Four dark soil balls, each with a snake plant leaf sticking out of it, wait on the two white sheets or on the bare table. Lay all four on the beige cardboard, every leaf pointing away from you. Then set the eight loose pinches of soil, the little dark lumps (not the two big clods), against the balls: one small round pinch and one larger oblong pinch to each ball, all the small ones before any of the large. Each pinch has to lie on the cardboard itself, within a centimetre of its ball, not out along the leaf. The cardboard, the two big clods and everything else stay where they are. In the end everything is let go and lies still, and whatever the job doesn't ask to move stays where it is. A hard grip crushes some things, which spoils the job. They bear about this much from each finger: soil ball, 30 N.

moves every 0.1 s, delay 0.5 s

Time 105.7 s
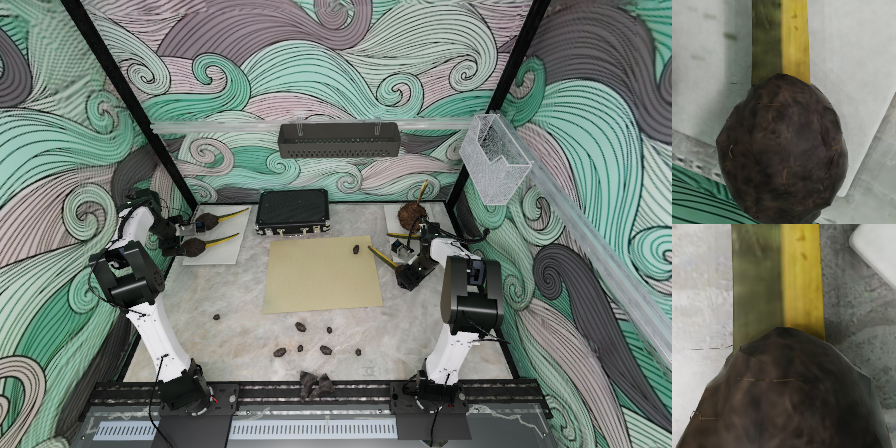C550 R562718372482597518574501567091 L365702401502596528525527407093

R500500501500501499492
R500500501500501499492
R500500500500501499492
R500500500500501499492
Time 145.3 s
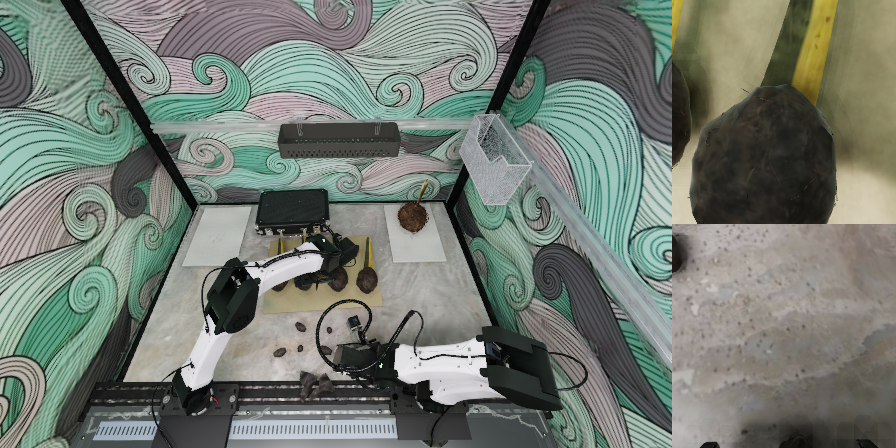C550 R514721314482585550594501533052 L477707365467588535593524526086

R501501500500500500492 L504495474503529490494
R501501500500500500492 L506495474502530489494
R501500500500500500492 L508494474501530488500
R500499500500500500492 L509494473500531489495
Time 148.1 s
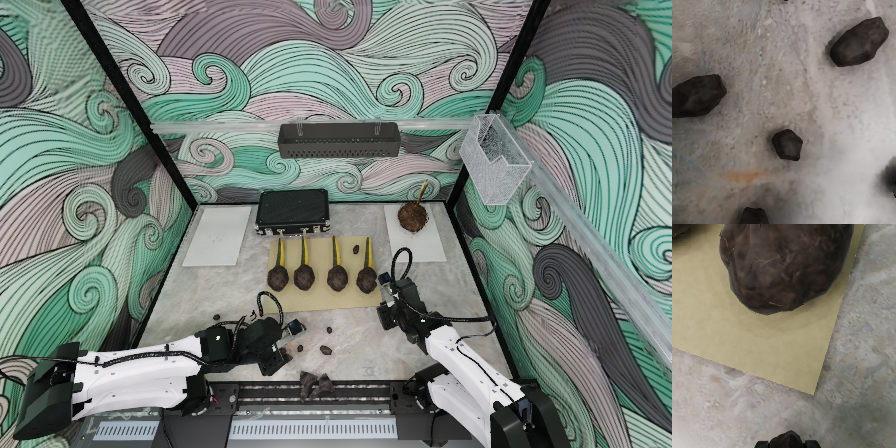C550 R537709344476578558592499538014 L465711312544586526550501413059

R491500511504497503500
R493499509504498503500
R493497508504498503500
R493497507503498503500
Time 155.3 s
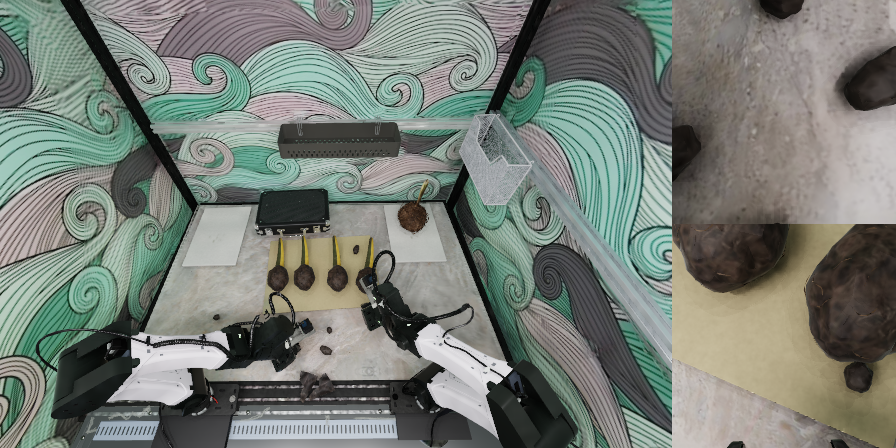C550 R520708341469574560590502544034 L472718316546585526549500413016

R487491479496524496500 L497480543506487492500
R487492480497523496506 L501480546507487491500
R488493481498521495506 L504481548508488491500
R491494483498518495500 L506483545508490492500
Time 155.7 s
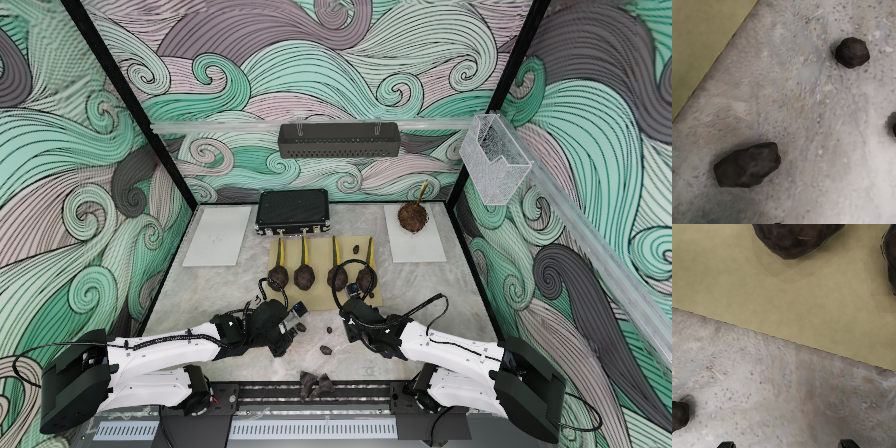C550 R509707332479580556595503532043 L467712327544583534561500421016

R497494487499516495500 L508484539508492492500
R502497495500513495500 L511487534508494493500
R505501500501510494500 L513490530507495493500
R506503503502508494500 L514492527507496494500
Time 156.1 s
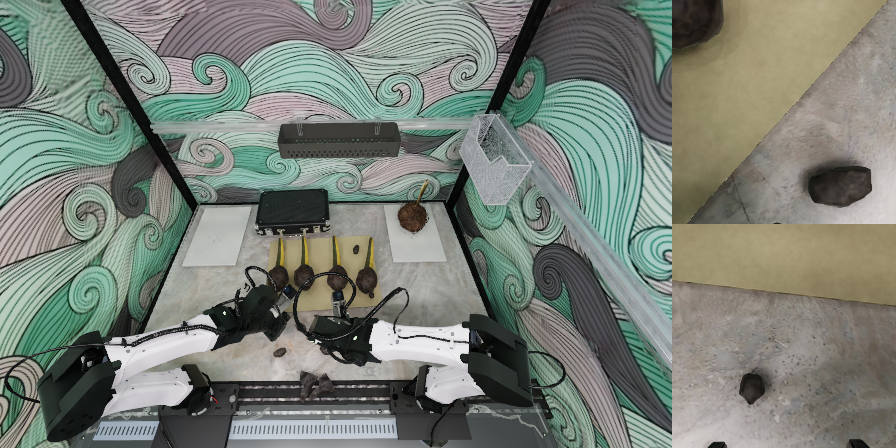C550 R498706323488584553599504516051 L462710338540581543573500431016

R505502503502506494500 L513491525506496494500
R504500503502504495500 L513490524506496494500
R504498504503503495500 L512489521506497495500
R506499505503502495500 L512490519506497495500
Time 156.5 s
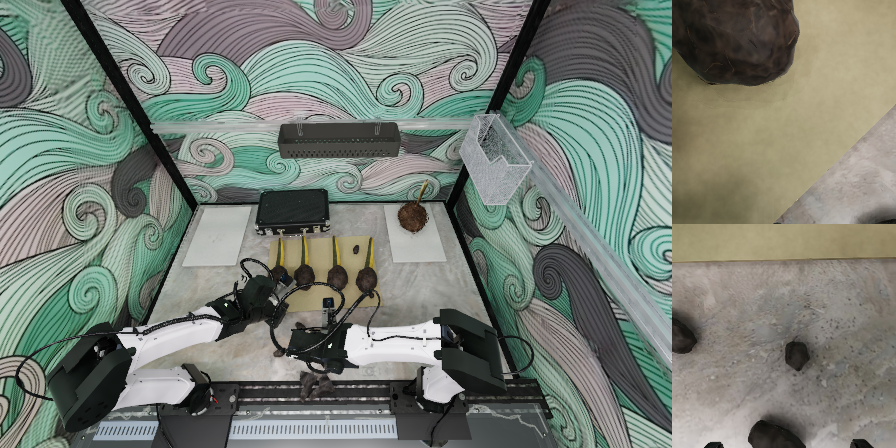C550 R493706319493586551600505505051 L461711346539579548578500437016

R506500507503502496500 L512492518505497495500
R506501508503502496500 L512494518505497496500
R507501509503501496500 L511494517504498496500
R509500507503501495500 L511491516504498496500
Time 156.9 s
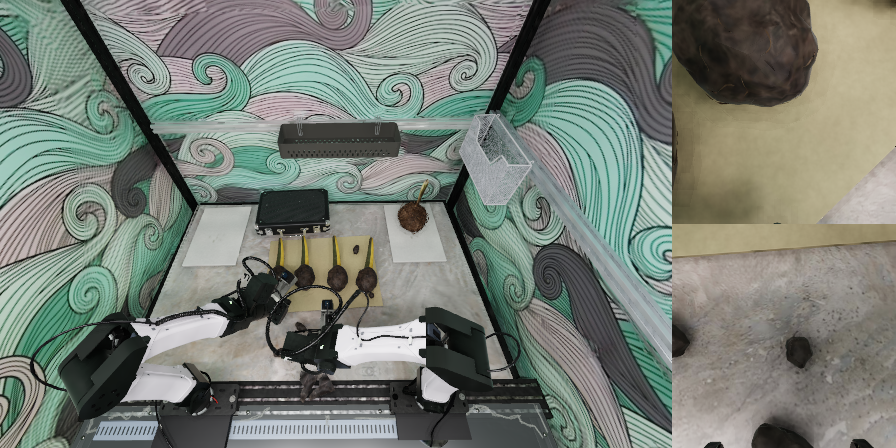C550 R492709319496586550600504500051 L462712349539577550579500438016

R510499506503501494500 L510489515505498495500
R512499506502501493500 L511488513505498495500
R513500506502501493500 L510489512504498496500
R512499506502501493500 L509491511503498496500
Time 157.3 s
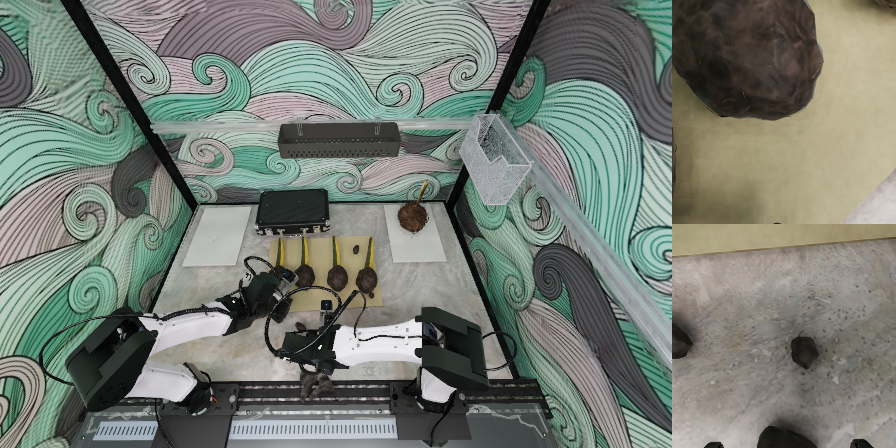C550 R491710319496586551600505500051 L463714351539577551579501439016

R511499505502501494500 L508492510503498497500
R509499503502500495500 L505494506502499498500
R505498502501500497500 L503497503
R502498501
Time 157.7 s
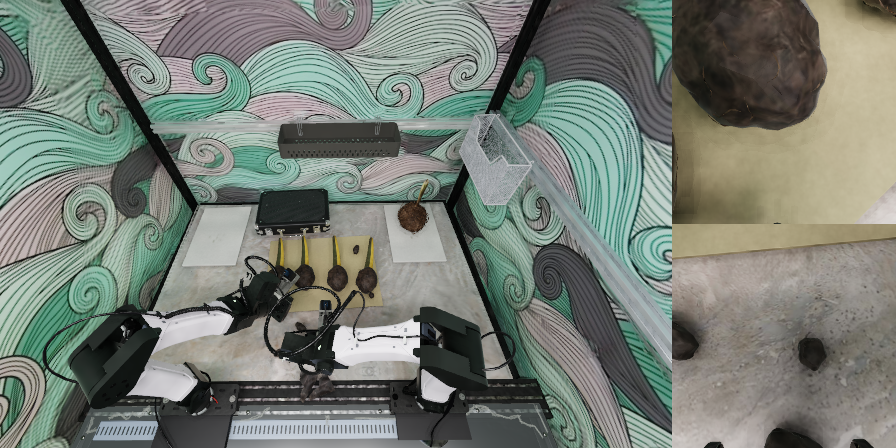C550 R491710319495586551600505500051 L463713352539576552579500439016

hold
R498498500
R497498500
R498499500
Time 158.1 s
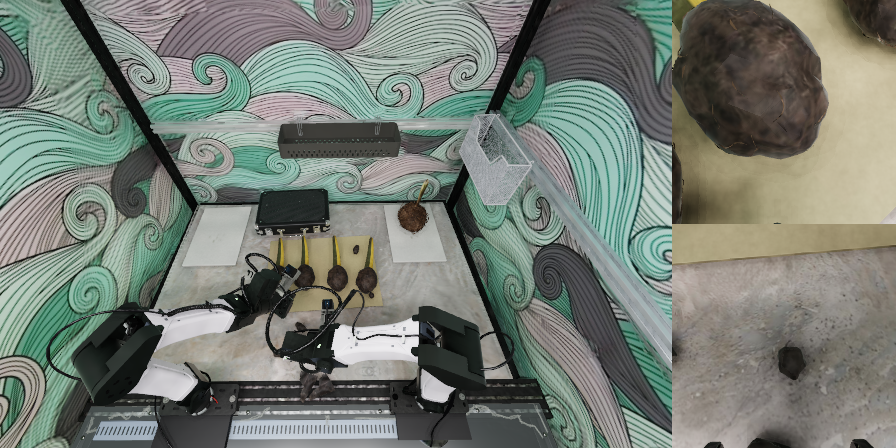C550 R494710321500585552600501499051 L465711355541574554580500440016

hold
hold
hold
R500504503500498501500 L501504502500499500500
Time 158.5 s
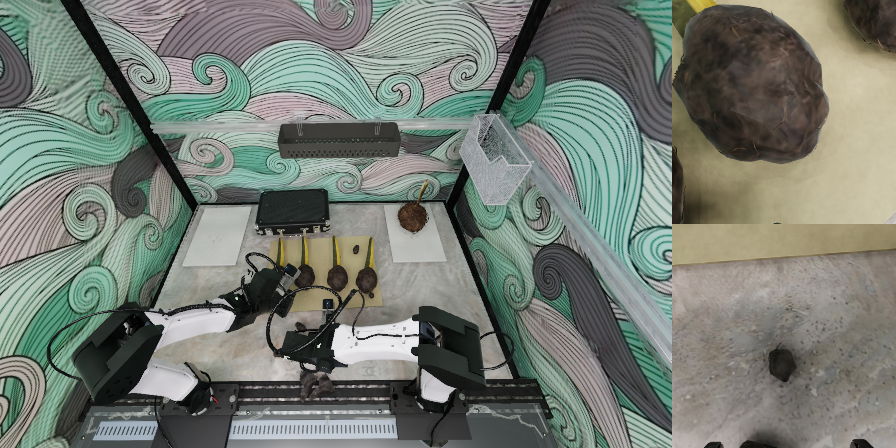C550 R494710321501585552600499499051 L465711355540573555580500441016

R500507506500496501500 L502507504
R501513510500492501500 L504512509500497500500
R503518512500488500500 L506513512501495499500
R500519511500486501500 L507511514502495498500
R495516510499486503500 L507509513502495498500
R490513508499488505500 L508506512503497498500
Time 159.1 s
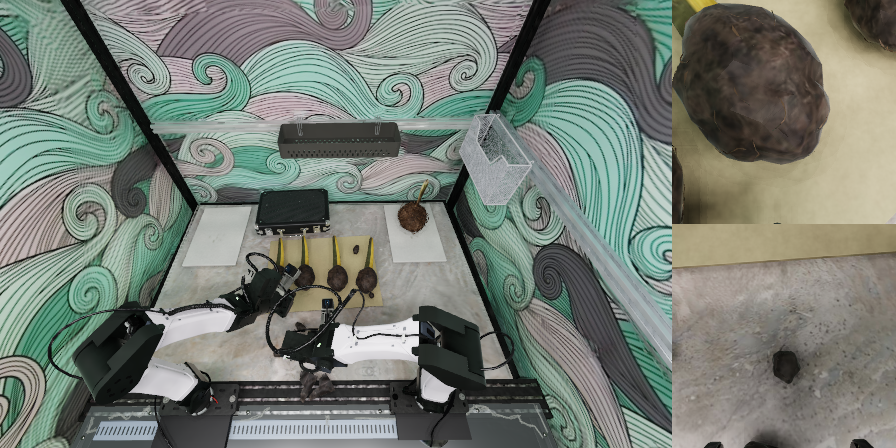C550 R494710322500585553600500500051 L465713355540574554581500441016

R489511507499491505500 L508505511503498498500
R489511505499494505500 L507504509502499498500
R492513504499496504500 L506504507
R494516502498497502500 L505503506
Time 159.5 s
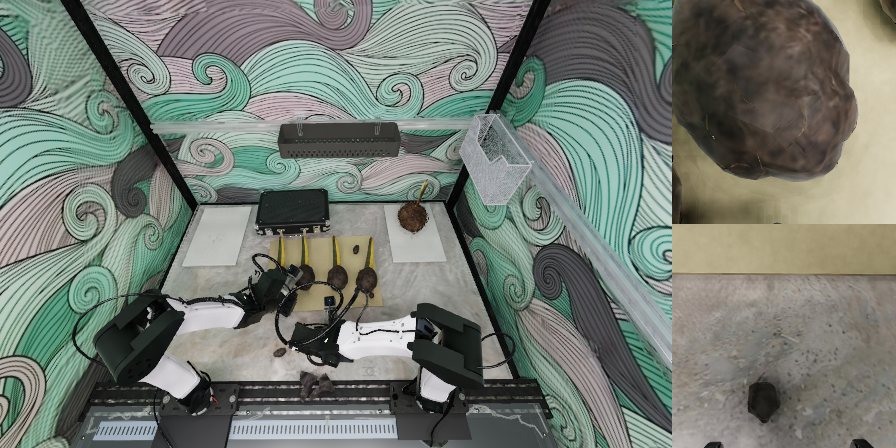C550 R497716326499585553599495509051 L466719358536575555583500444016

R497517501497498502500 L504503505
R497513500497498502500 L503502503
R497511499498498502500 L502500502
R498509497498498502495
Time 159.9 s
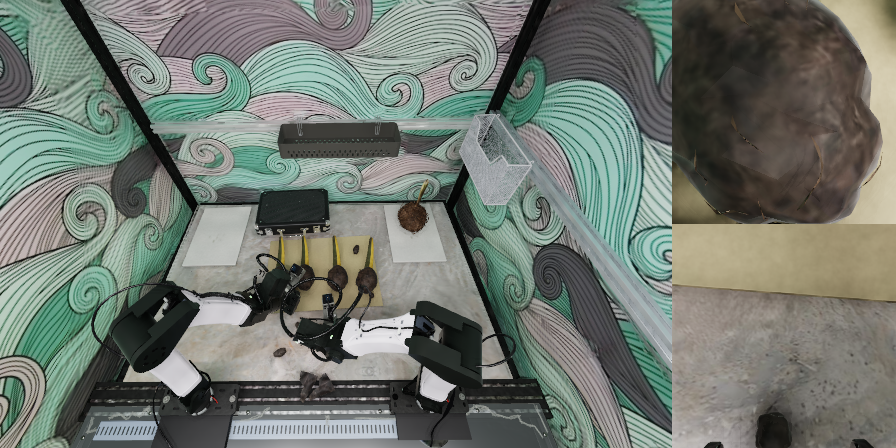C550 R495718330493584554599498515051 L468721361536575556584500446016

R498508496498498502495
R500507495497499501490
R499506495497499501490
R499506495497499501490
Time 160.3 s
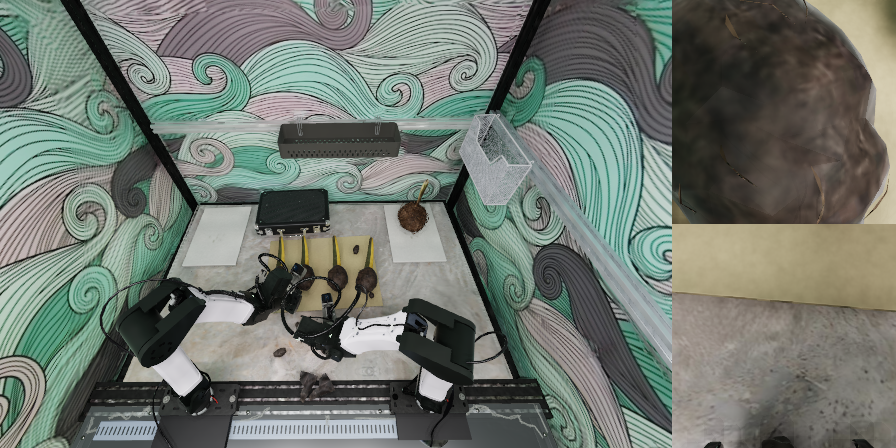C550 R494721331493584554599498515051 L469722362536574557584500446016

R500506496498499501490
R500505497498499501490
R500503498499500501490
R499500500500500500490
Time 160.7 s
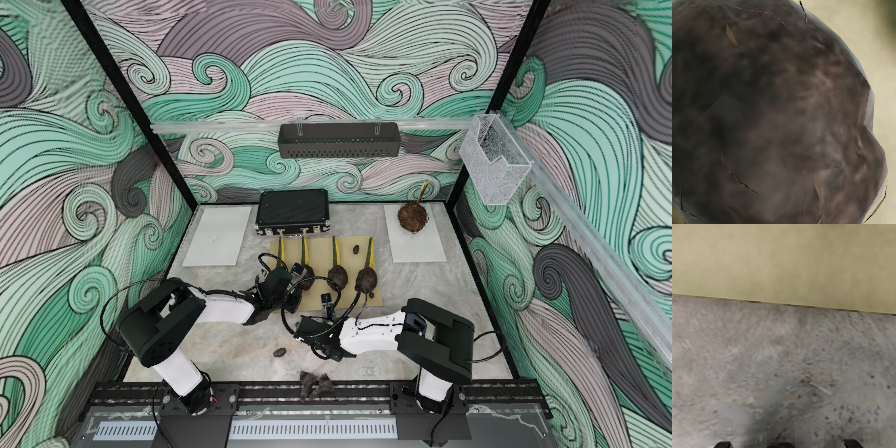C550 R494721331492584554599499516039 L469722362537574557584500446016

R499499501500500500490
R500500500500500500490
R500499500500500500491
R500499501500500500492
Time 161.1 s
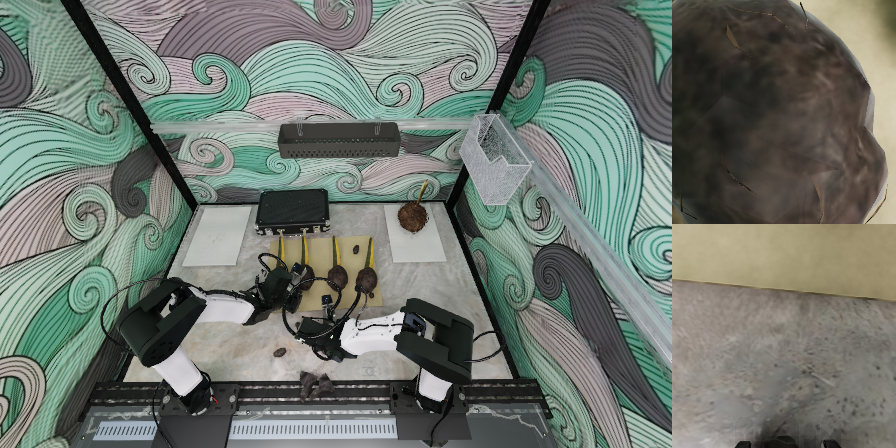C550 R494723330491585552599500517025 L469722362537574557584500446016

R500499501500500500493
R500499500500500500495
R500499500500500500505
hold
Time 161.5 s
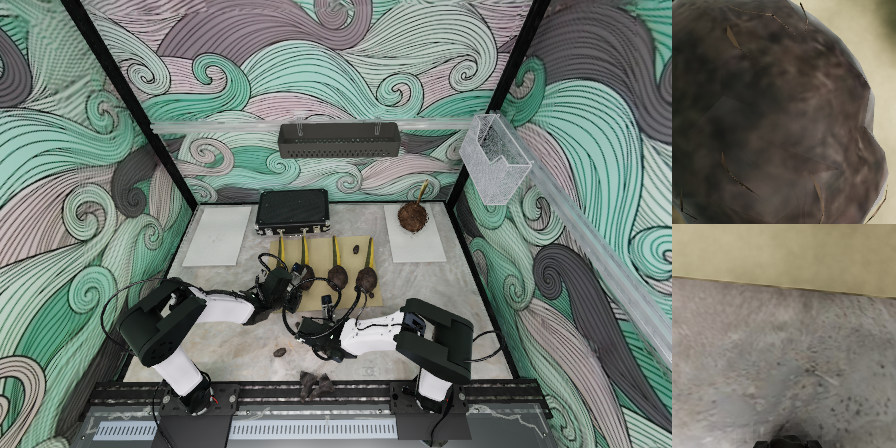C550 R494723330491585552599500517014 L469722362537574557584500446016

L500502498
L499502498500500500519
L499502498500500500519
L499502498500500501512
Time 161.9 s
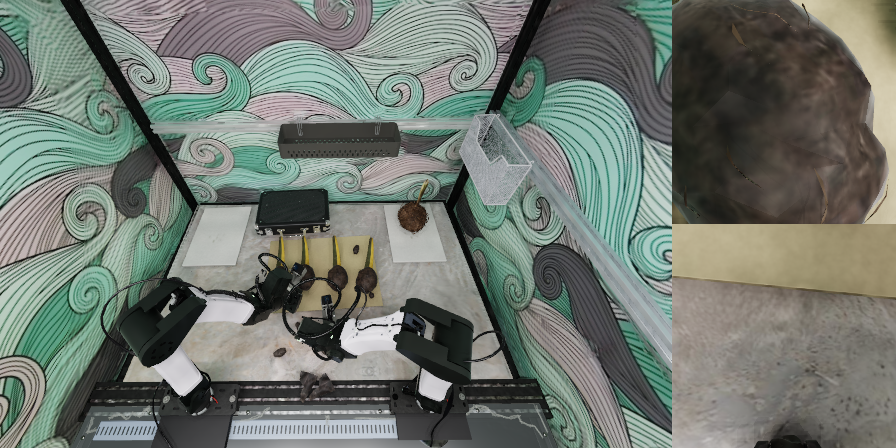C550 R494723330491585552599500517014 L469721362537573557584500446016

L498503498
L498503498
L498503498
L498501497
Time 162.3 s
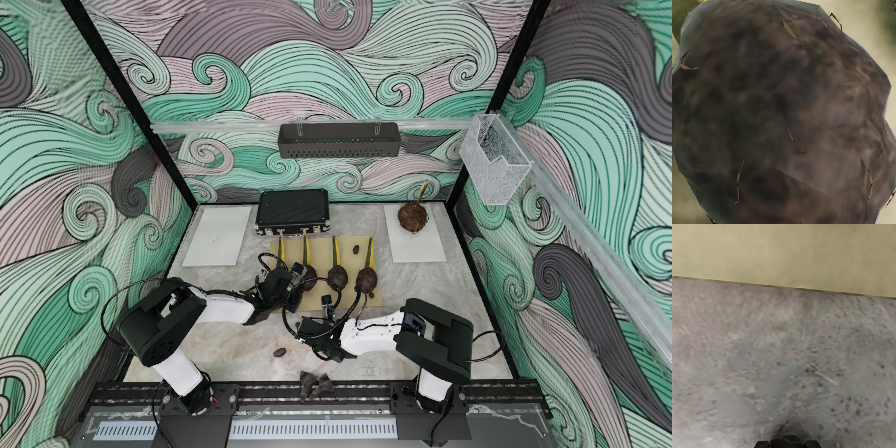C550 R494723330491585552599500517014 L469721363537573558584500446033

L498499497
L493487489
L487476481
L486472481
R499498501 L481471482500499500500
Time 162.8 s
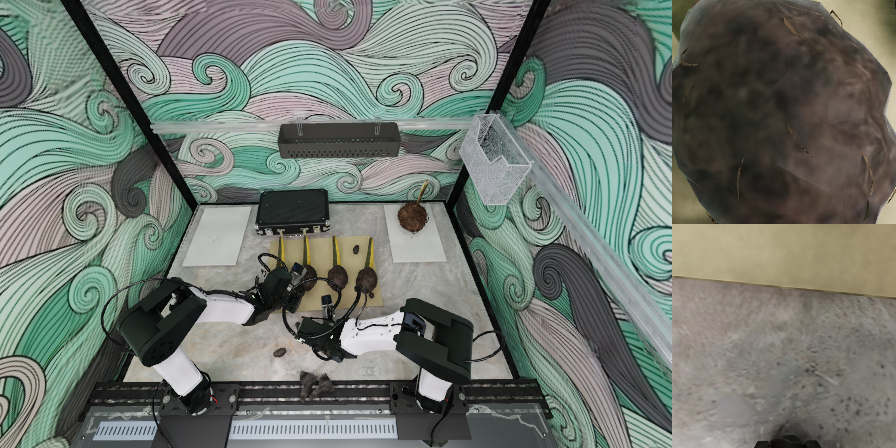C550 R494723330491585552599500517014 L469722362537573557584500446034

R499496501 L474479481497498502500
R500484502 L462488477495497504500
R500473502501499501500 L456491477494496504500
R500464503502498502500 L454495479494496504500
